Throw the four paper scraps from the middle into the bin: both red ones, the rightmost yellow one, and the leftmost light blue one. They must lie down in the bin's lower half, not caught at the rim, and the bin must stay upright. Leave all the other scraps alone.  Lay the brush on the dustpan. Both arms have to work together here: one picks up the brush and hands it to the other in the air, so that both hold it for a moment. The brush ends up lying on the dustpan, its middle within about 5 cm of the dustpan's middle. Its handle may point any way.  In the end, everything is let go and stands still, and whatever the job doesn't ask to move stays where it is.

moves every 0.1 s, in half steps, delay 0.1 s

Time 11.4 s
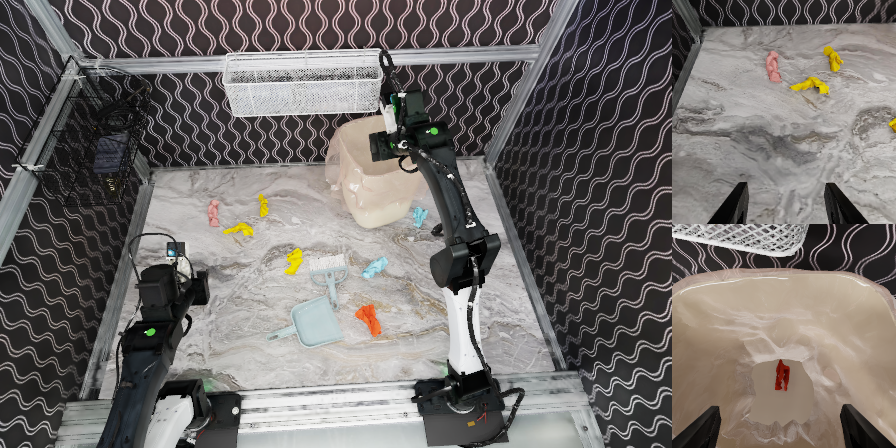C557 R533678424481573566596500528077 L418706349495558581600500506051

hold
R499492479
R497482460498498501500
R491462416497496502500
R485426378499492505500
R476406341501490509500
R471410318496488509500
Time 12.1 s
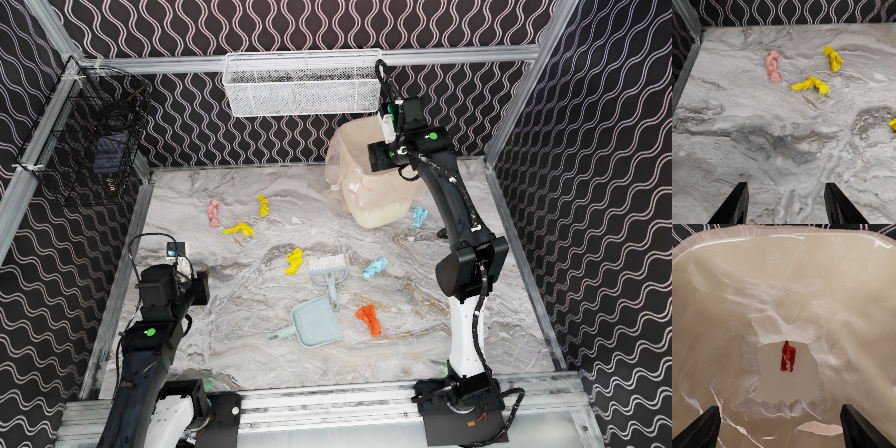C557 R532678414480576561595500531077 L418706349495558581600500506051

R478468310484488505500
R483524311472488501500
R495584323464490494505
R503610332460492492505
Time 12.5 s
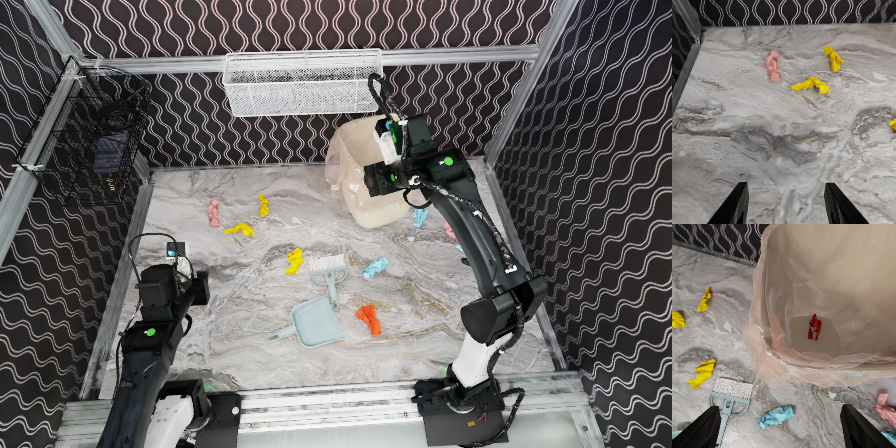C557 R527670386472578557592504539078 L418706349495558581600500506051

R510620344463494490500
R514618353468494489500
R508618359471494487500
R502618365473494486500
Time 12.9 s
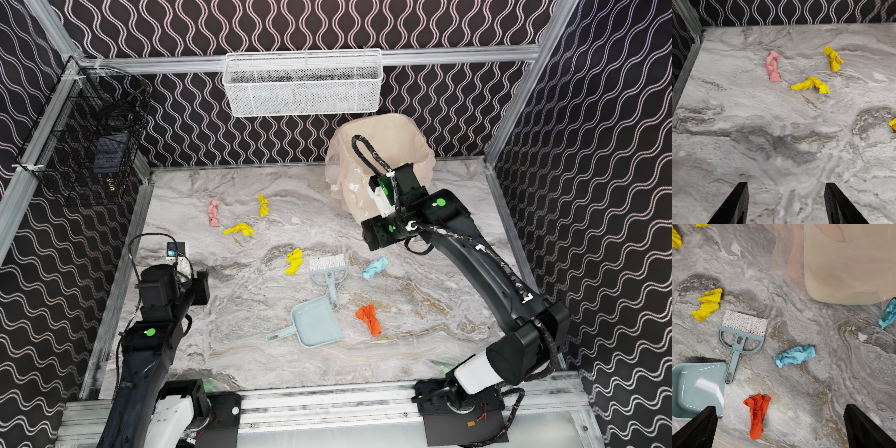C557 R527689362475589538590506544082 L418706349495558581600500506051

R496624371475494482500
R500628376476496480500
R507634388482500478500
R511634399485502479500
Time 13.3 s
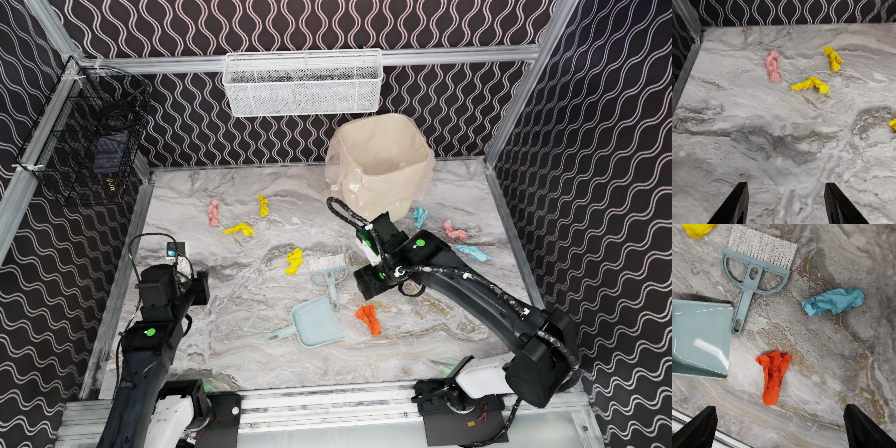C557 R525710340481596522586506551082 L418706349495558581600500506051

R515624432491504482500
R513612464497506488500
R510586494500508493500
R509570504501506495500
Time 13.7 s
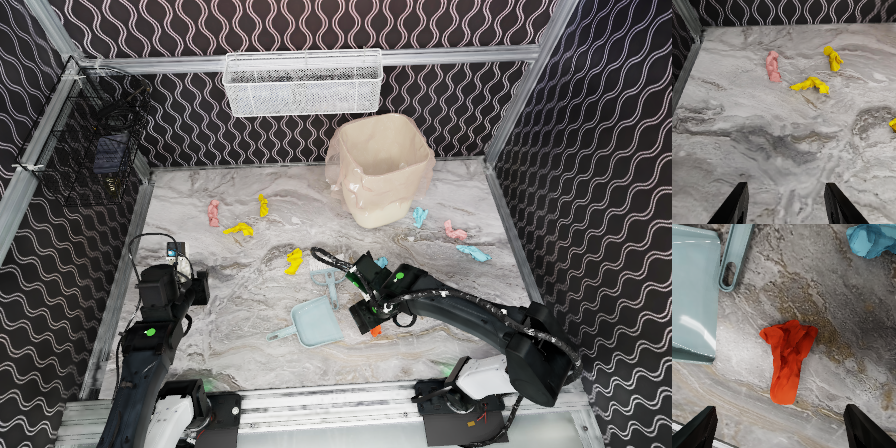C557 R525728330488598516585502552082 L418706349495558581600500506051

R509540504502504496500
R515524498501504495500
R522516494500504493500
R528518488498504489500
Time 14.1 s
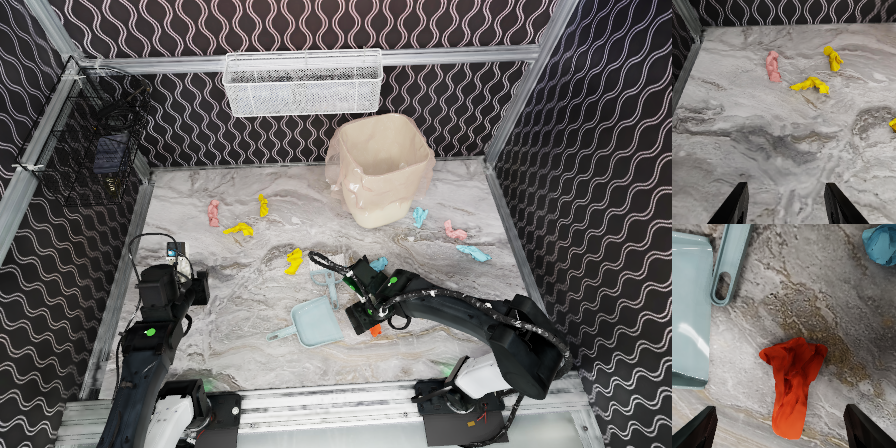C557 R522733332486597518586503551082 L418706349495558581600500506051

R531518486495504489500
R532520483495504489500
R528516485495502489500
R522510489497502490500
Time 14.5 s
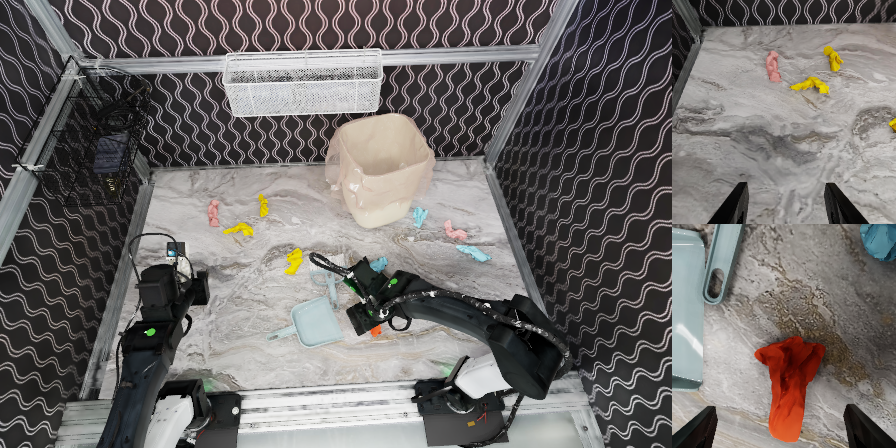C557 R524734331488598518586502551082 L418706349495558581600500506051

R512502493
R507500496
R504500495
hold
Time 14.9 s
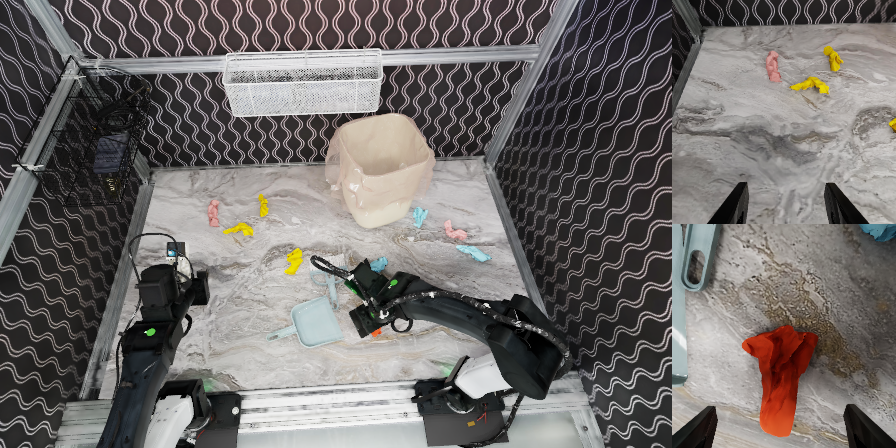C557 R526735330491598517587499550082 L418706349495558581600500506051

hold
hold
hold
R497512502501506502495
R496526505501512502495
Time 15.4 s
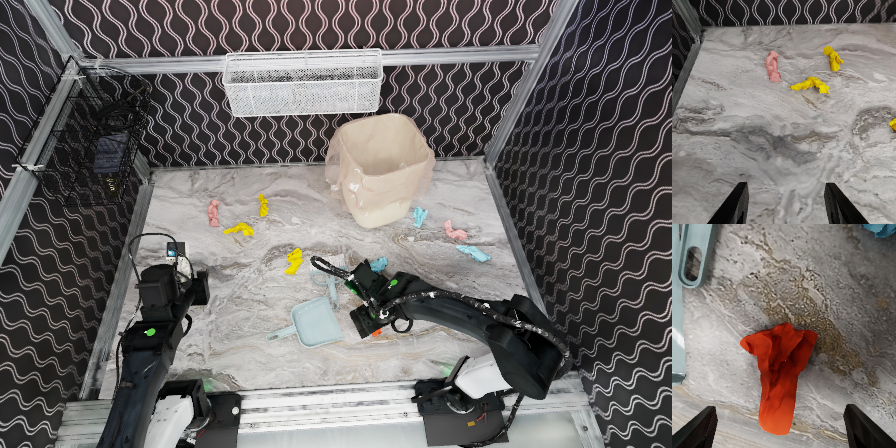C557 R526735330492598517587499549081 L418706349495558581600500506051

R494534509501514502494
R489536513501512502494
R487532517502508503494
R487528517503504505494
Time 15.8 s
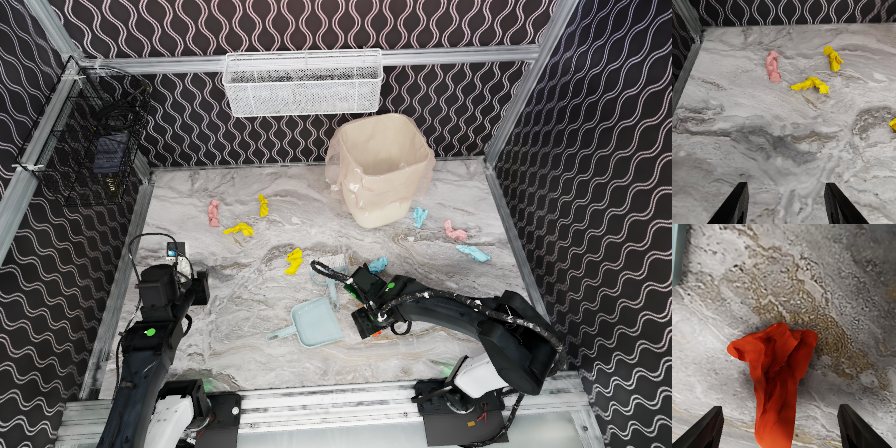C557 R526740330494599516589499545072 L418706349495558581600500506051

R489522516503502505494
R490520515
R489516513502502503494
R491514512501502502494
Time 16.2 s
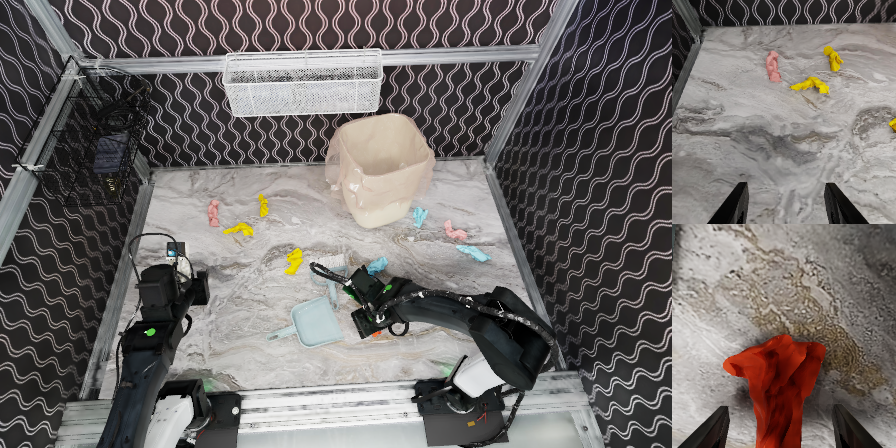C557 R526743331493598517590499544065 L418706349495558581600500506051

R495510510501502502494
R496506509501502502494
R495504508501502502494
R495504508501502502494
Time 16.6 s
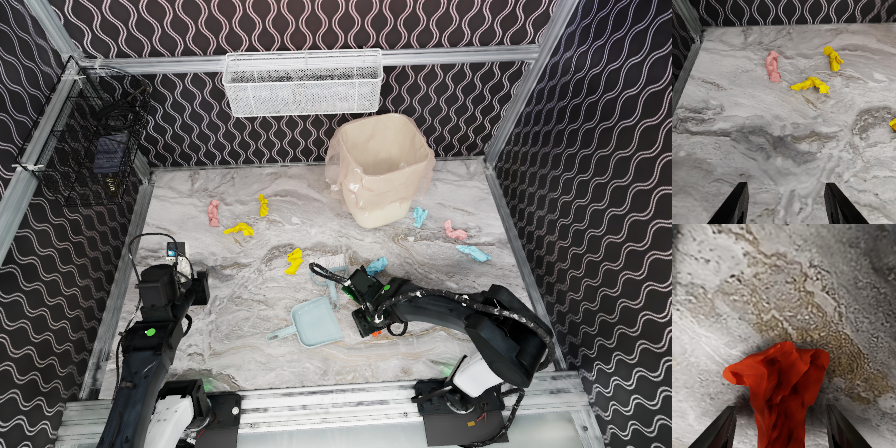C557 R525744331492598517590499544056 L418706349495558581600500506051

R498504508501502502494
R497504507501502502494
R499502505501502502494
R499502503500500500494
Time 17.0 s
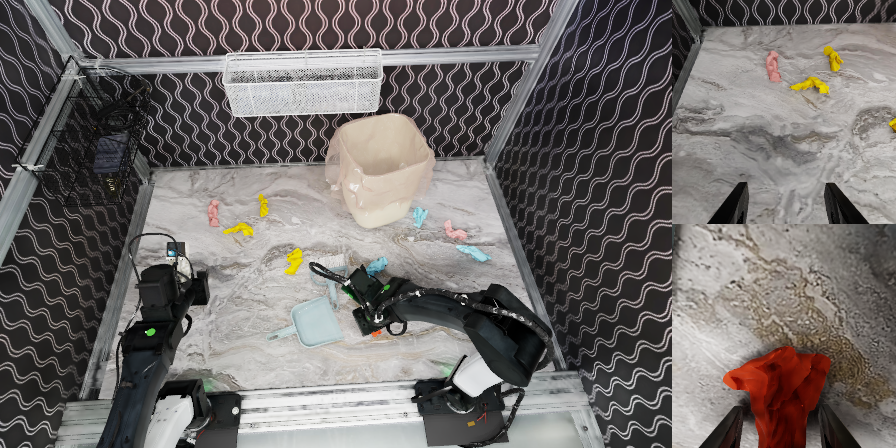C557 R525744332492598517590500544048 L418706349495558581600500506051

R501502502500500500494
R502502499500500500494
R500500500500500500494
R502500499499500498494
